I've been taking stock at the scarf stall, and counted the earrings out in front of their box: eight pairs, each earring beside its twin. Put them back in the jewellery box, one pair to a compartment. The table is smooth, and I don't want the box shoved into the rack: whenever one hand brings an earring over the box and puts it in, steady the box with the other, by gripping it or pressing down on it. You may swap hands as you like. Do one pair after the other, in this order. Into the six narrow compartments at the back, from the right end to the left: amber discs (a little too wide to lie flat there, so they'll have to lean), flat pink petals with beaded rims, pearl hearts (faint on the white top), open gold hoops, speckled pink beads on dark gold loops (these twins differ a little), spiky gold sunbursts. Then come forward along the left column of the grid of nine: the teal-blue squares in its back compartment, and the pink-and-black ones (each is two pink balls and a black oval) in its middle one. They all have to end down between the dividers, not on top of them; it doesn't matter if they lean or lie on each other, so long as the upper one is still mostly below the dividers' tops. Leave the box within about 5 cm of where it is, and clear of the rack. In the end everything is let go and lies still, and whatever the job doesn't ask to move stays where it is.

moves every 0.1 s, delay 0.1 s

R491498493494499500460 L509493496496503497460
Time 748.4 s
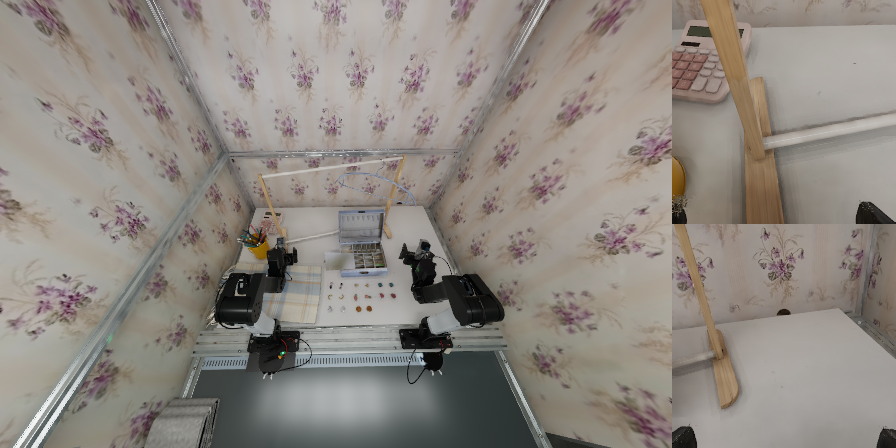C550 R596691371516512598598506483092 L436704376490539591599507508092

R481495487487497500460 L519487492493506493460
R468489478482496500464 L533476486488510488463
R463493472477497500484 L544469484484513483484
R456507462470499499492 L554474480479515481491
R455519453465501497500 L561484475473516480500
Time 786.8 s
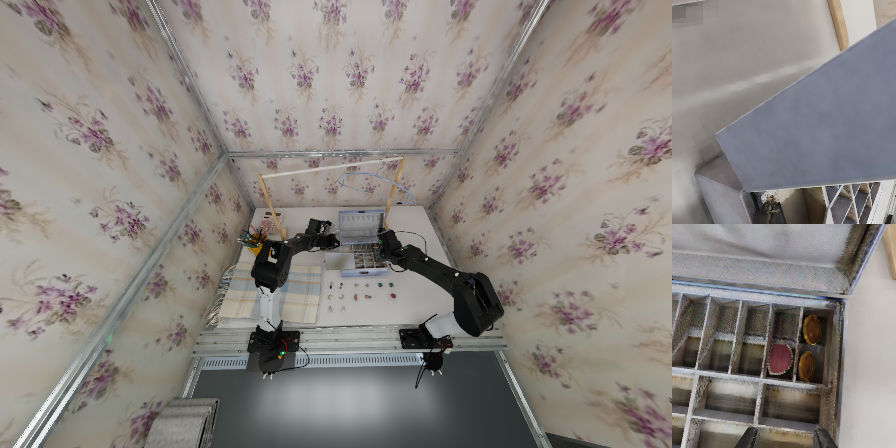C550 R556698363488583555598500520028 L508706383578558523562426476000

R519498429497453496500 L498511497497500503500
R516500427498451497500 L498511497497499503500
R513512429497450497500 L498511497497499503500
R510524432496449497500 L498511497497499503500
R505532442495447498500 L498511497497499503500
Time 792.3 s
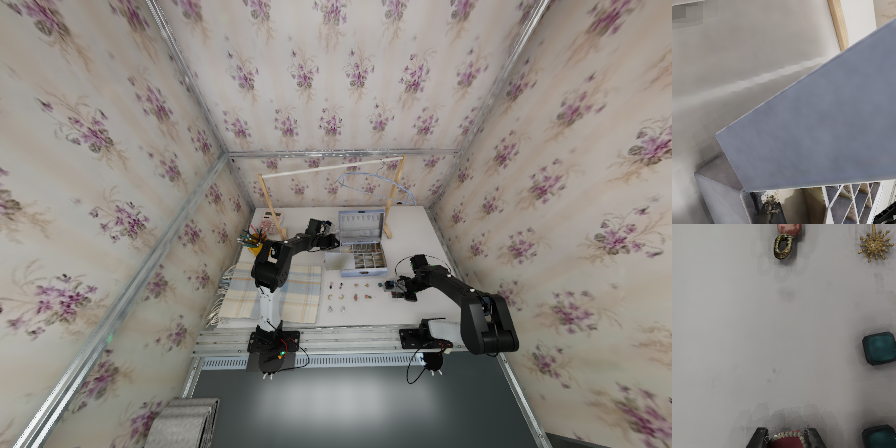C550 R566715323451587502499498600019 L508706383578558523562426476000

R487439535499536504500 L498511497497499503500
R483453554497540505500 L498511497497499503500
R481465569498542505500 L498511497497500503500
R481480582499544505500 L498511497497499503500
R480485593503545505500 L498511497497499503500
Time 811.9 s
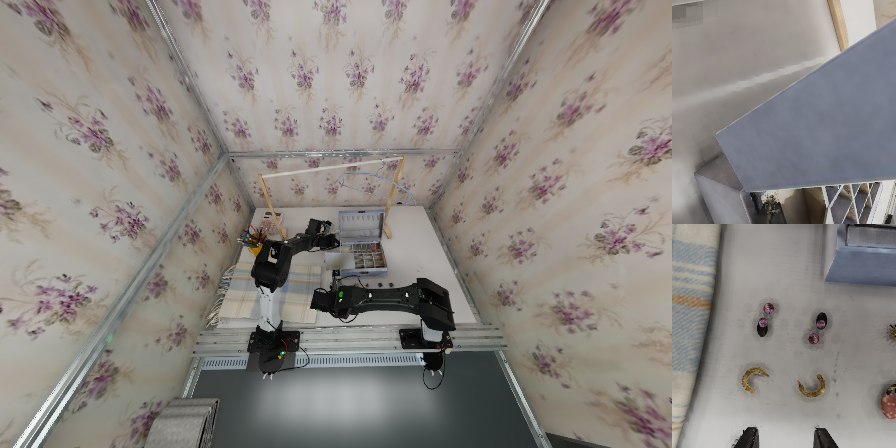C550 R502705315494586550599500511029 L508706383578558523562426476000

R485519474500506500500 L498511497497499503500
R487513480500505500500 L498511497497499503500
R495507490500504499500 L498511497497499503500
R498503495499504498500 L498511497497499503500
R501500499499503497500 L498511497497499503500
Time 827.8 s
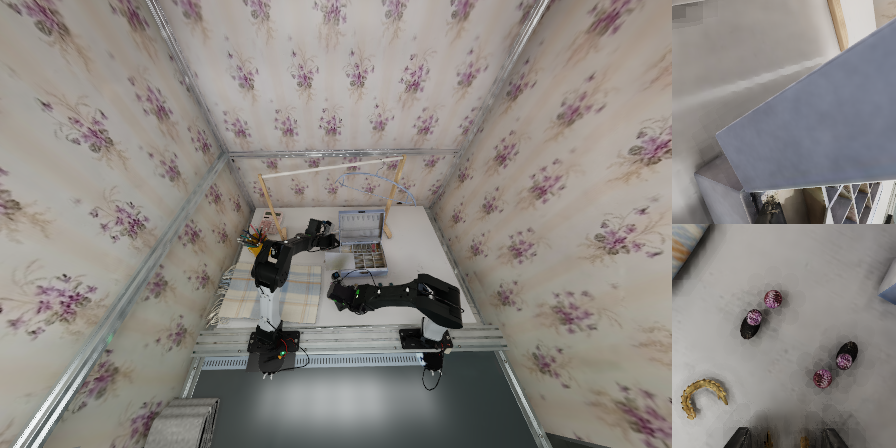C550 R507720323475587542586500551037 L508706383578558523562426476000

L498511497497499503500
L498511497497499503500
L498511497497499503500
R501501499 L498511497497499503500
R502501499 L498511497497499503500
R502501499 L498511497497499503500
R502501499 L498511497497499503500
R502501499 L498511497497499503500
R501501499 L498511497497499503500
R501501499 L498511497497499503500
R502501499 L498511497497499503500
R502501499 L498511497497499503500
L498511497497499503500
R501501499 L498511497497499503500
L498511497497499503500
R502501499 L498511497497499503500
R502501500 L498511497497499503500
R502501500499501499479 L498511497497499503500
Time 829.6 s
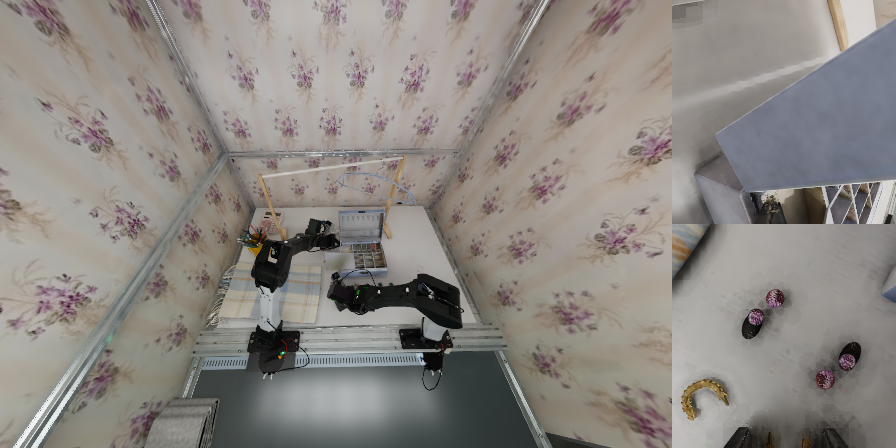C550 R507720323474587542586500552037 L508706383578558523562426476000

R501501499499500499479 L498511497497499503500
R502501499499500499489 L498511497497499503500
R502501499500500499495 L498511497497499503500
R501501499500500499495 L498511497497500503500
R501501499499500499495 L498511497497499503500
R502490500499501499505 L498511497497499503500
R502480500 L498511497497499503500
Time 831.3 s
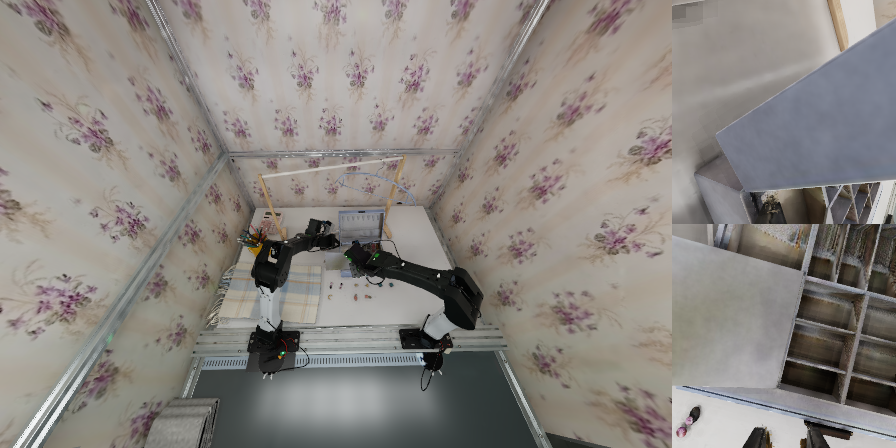C550 R530698349491589545596496526022 L508706383578558523562426476000

R517488566509504506500 L498511497497499503500
R508492563510504506500 L498511497497499503500
R496495552511505507500 L498511497497499503500
R490496544512506507500 L498511497497499503500
R486491535513508507500 L498511497497499503500
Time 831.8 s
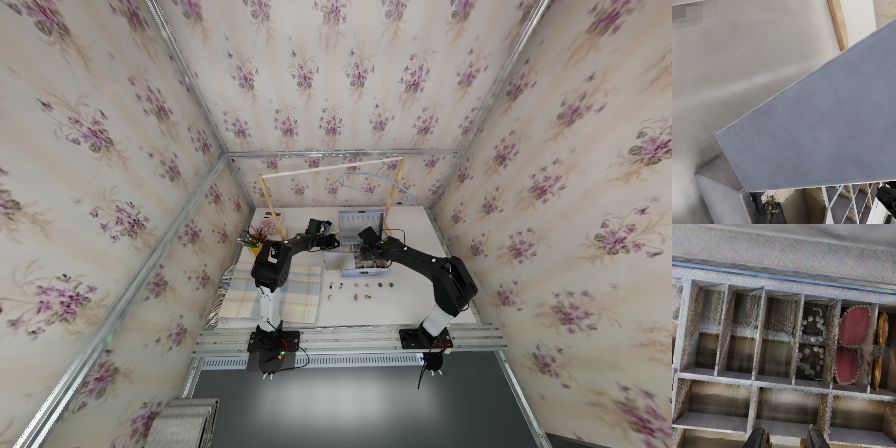C550 R542703367497589545599495515022 L508706383578558523562426476000

R487485531513510507500 L498511497497499503500
R489479527513509507500 L498511497497499503500
R490476525513507507500 L498511497497499503500
R490477522512505506500 L498511497497499503500
R490478521511503505500 L498511497497499503500
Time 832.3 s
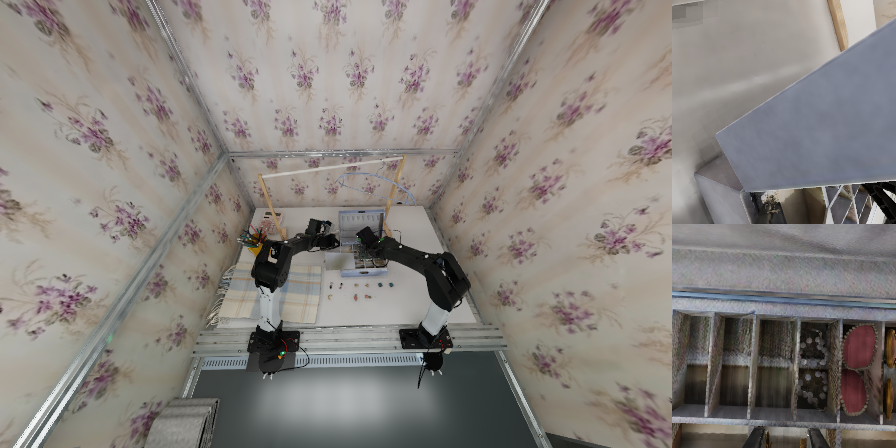C550 R541705371499588548600496509022 L508706383578558523562426476000

R490479520510503505500 L498511497497499503500
R491479520510502505500 L498511497497499503500
R491482517509502505500 L498511497497499503500
R495488511506501503500 L498511497497499503500
R497493505503501502500 L498511497497499503500
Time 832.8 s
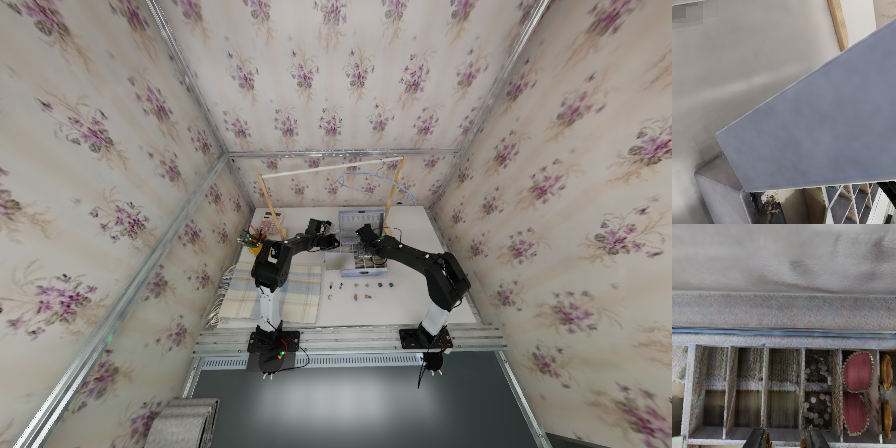C550 R539701375498584554600499506022 L508706383578558523562426476000

R499496502 L498511497497500503500
R499497500 L498511497497499503500
R500499499 L498511497497499503500
L498511497497499503500
R500505500 L498511497497499503500
R500510500 L498511497497499503500
R500515500 L498511497497499503500
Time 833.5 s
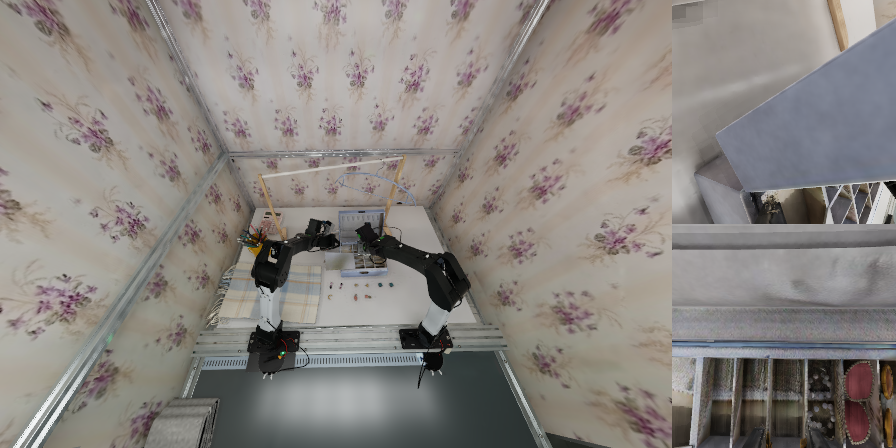C550 R539700376497583555600500505022 L508706383578558523562426476000

R501521498 L498511497497499503500
R503524496 L498511497497499503500
R503525495497499498500 L498511497497499503500
R503520496497499498500 L498511497497499503500
R502515496498499498500 L498511497497499503500
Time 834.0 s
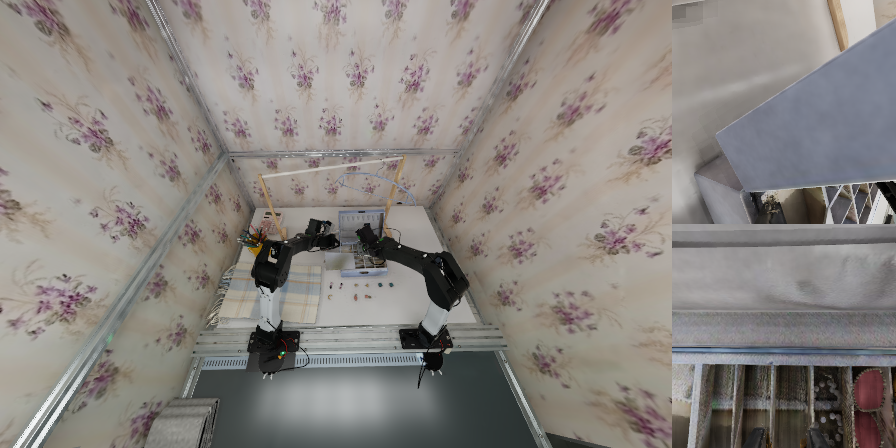C550 R538703377496582557600501505022 L508706383578558523562426476000

R502514495498499498500 L498511497497499503500
R503514494497499498500 L498511497497499503500
R504514494497500497500 L498511497497499503500
R504514494497500497500 L498511497497499503500
R504512495497499498500 L498511497497499503500
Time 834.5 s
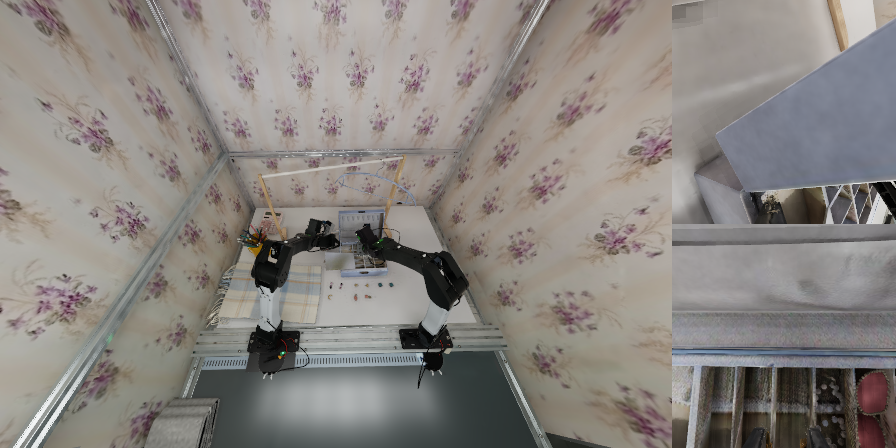C550 R538704377496582557600502505022 L508706383578558523562426476000

R503509496498499498500 L498511497497499503500
R501503498 L498511497497499503500
L498511497497499503500
L498511497497499503500
L498511497497499503500
R499500500500500500514 L498511497497499503500
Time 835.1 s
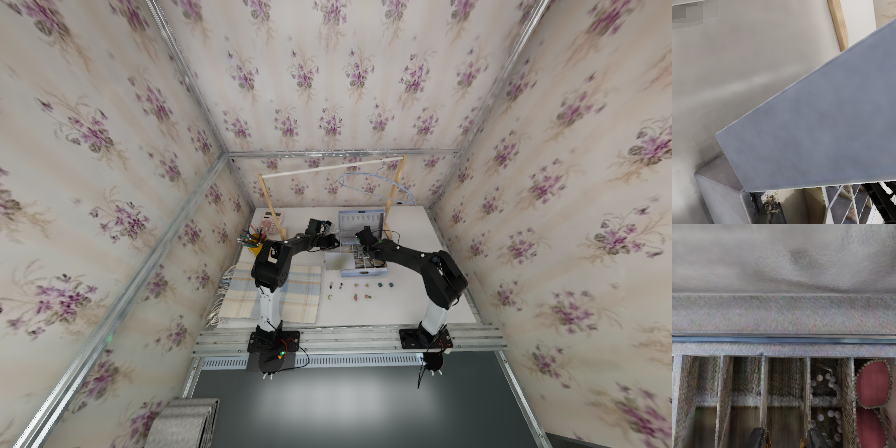C550 R539706376497583556600500505022 L508706383578558523562426476000

R499500500500500500509 L498511497497499503500
L498511497497500503500
L498511497497499503500
L498511497497499503500
L498511497497499503500
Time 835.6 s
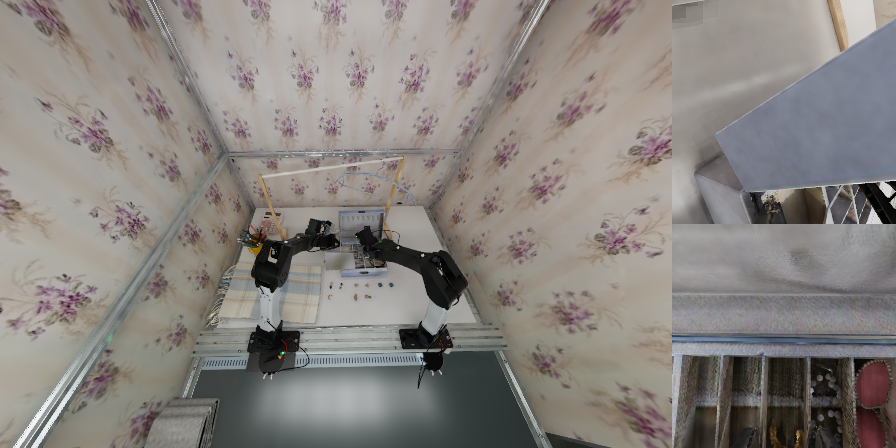C550 R539707376497583556600500505031 L508706383578558523562426476000

L498511497497499503500
R500489497 L498511497497499503500
R500479493 L498511497497499503500
R493468481500498500500 L498511497497499503500
R486458471501497501500 L498511497497499503500
R471457456501490502500 L498511497497499503500
R461464445500484502500 L498511497497499503500
R456475435499480500500 L498511497497499503500
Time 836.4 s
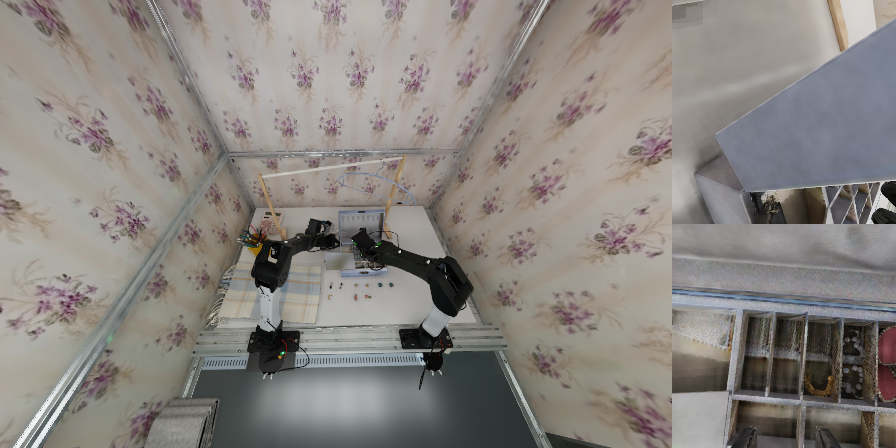C550 R532699366493584554599499515031 L508706383578558523562426476000

R454483430498479499500 L498511497497499503500
R455488427497479498500 L498511497497499503500
R457490428497479498500 L498511497497499503500
R463505437497480499500 L498511497497499503500
R466517448498480500500 L498511497497499503500
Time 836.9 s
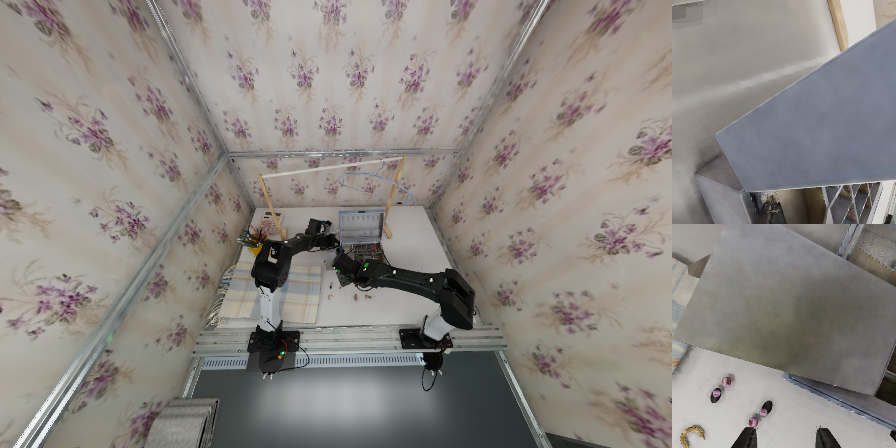C550 R509696337477585547588497548031 L508706383578558523562426476000

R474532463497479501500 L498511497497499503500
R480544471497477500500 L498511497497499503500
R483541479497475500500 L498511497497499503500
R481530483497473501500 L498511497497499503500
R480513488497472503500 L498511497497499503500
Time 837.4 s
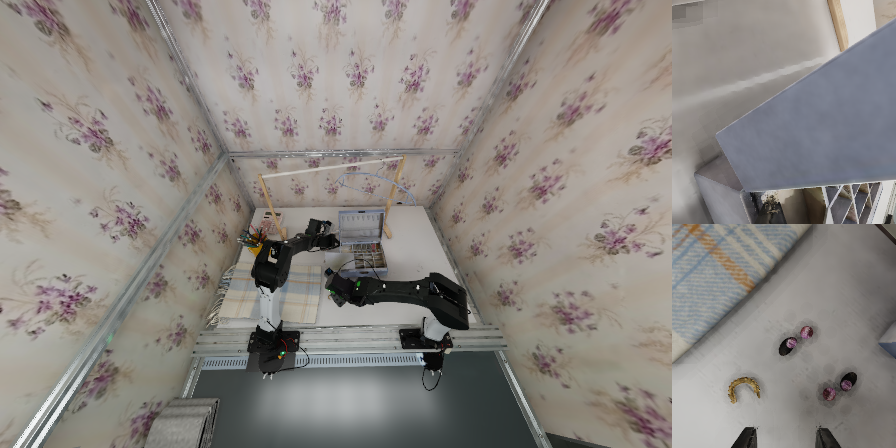C550 R503709324470588538573496568031 L508706383578558523562426476000

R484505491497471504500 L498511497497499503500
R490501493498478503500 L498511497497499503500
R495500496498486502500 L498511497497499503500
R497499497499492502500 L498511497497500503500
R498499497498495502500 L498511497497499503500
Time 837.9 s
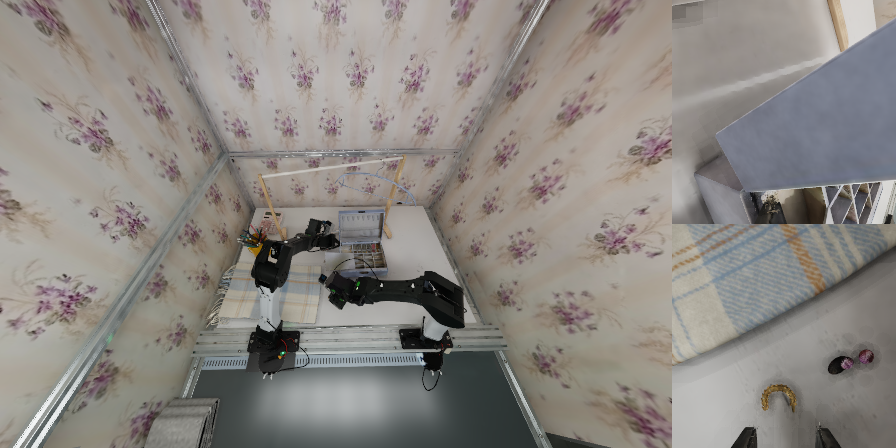C550 R498713320459588526551499586031 L508706383578558523562426476000

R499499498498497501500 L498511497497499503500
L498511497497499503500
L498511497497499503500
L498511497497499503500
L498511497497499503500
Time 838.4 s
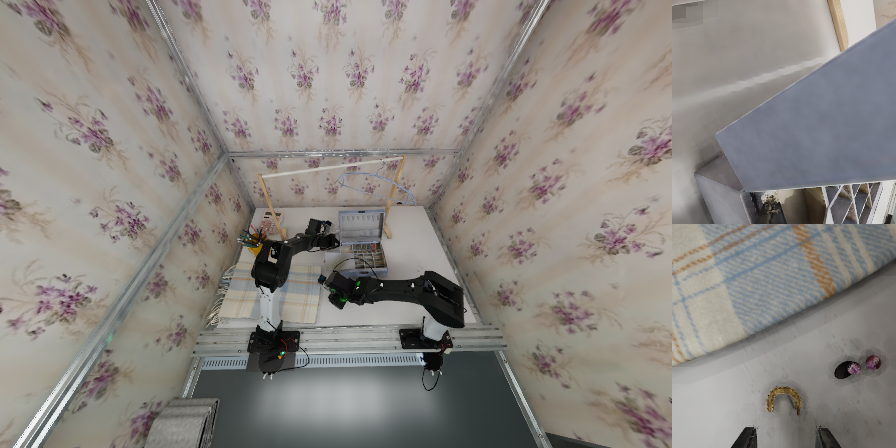C550 R497713320458588523548500588031 L508706383578558523562426476000

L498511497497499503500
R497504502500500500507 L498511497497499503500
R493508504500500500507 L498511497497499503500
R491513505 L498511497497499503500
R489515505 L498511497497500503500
